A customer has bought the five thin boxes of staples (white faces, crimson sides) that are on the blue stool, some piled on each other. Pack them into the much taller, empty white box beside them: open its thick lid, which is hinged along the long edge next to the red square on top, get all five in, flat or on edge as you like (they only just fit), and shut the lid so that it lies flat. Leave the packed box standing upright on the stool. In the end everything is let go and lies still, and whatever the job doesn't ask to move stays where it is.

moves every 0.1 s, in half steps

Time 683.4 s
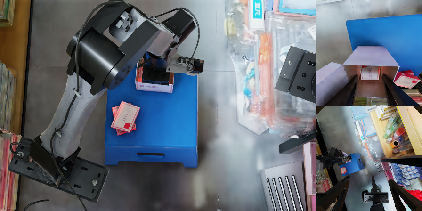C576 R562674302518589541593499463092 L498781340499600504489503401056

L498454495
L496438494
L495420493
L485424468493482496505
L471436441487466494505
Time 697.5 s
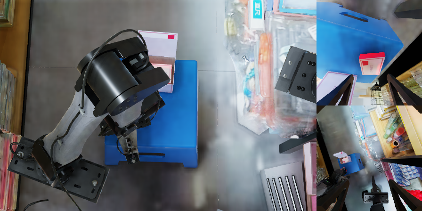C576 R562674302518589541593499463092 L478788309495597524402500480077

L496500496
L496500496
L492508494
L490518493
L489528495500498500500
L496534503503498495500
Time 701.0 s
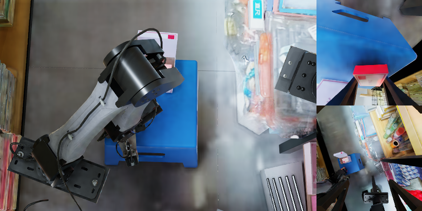C576 R562674302518589541593499463092 L478795309498596528402503481054

L496496494497498501488
L498496495497498501488
L498496495497498501488
L495476493
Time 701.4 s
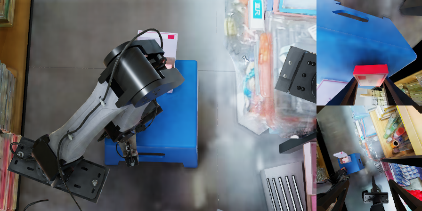C576 R562674302518589541593499463092 L478795309498596527402503481054

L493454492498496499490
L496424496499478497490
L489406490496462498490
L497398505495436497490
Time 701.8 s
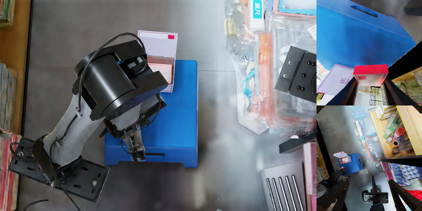C576 R562674302518589541593499463092 L482783312501595530404510473054

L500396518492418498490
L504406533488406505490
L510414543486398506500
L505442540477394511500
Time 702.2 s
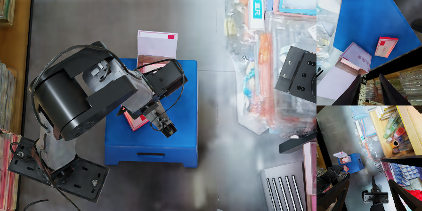C576 R562674302518589541593499463092 L491768322496596529423515438042

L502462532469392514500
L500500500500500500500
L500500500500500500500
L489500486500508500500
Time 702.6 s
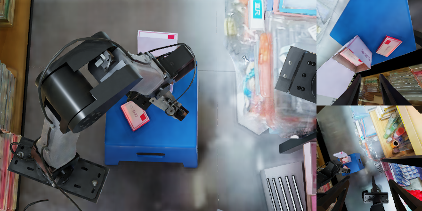C576 R562674302518589541593499463092 L491767325488597523435510425042

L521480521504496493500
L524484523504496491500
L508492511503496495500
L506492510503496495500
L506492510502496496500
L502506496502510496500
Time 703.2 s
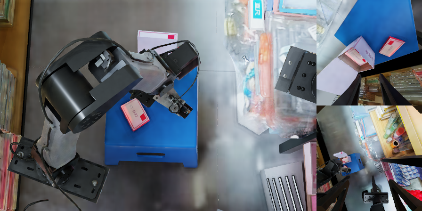C576 R562674302518589541593499463092 L493766326490596524435512425042

L498520486501522498500
L486548455494540499536
L477570430487554505536
L480578432485554504519
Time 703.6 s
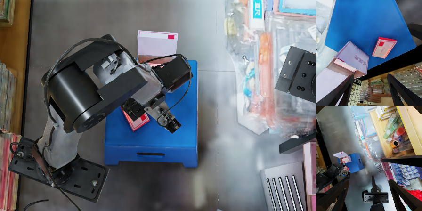C576 R562674302518589541593499463092 L489771321489597524425508435077

L492576449488550501500
L510560480496534496500
L517550497499522493500
L521536508502512492500
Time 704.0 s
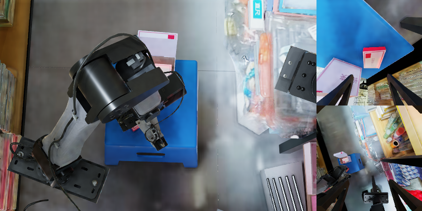C576 R562674302518589541593499463092 L486784314488597521413499451077

L521528512504506493500
L521516512504504493500
L521506512504502493500
L518500509504502493500
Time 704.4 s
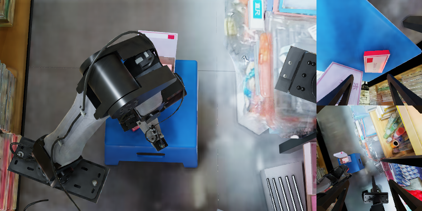C576 R562674302518589541593499463092 L487786315489597522412501452077

L513498506503502495500
L511500505
L509500504
L507500504
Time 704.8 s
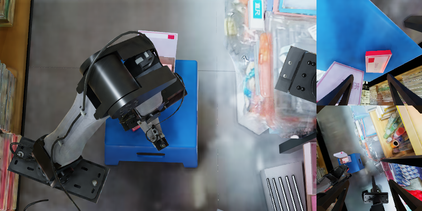C576 R562674302518589541593499463092 L487786315490597522412502453077

L507500504
L507500504
L505500503
L505500503
L505500503
L505500503
L505500503
L505500503
hold
L495504493497500501500
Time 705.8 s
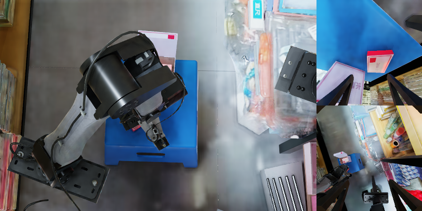C576 R562674302518589541593499463092 L488786316491597523412503453077

L478510480496502504500
L469512473494504508500
L470510474495504506500
L480506481496502504500
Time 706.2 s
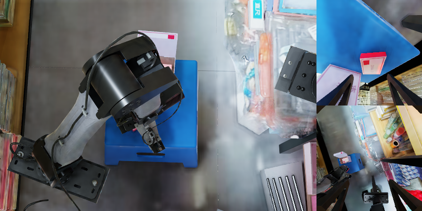C576 R562674302518589541593499463092 L485788314489597522411500454077

L491502491
L493502492
L493502492
L491502491
L491502491
L491502491
L491502491
L491502491
L491502491
L491502491
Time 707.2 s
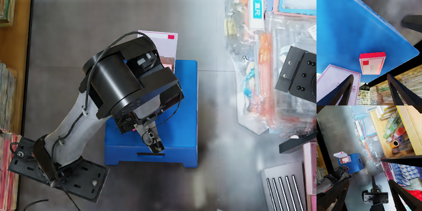C576 R562674302518589541593499463092 L485788313489597522411500454077

L493502492
L496500496
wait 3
L504508502501500498500
L509516504503500495500
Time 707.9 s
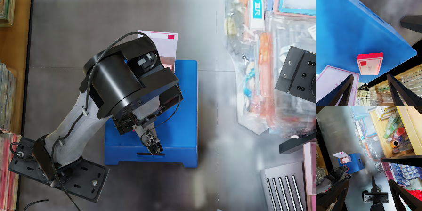C576 R562674302518589541593499463092 L484788313488597521411499455077

L509528504504502493500
L513534506506502492500
L513532506506502492500
L514526507507500490500
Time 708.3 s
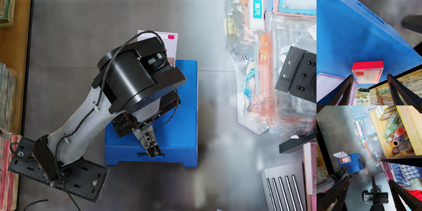C576 R562674302518589541593499463092 L484793312489597522411500455077

L514514507504500491500
L509506504503500495500
L506500505
L504500504
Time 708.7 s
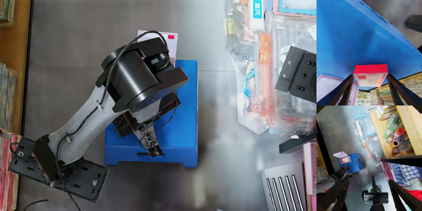C576 R562674302518589541593499463092 L485795312491597523411503455077

L503500504
L504500502
hold
L504500504
L504500504
L503500504
hold
L502500501500500500464
L504500502501500498464
L504500502500500500480
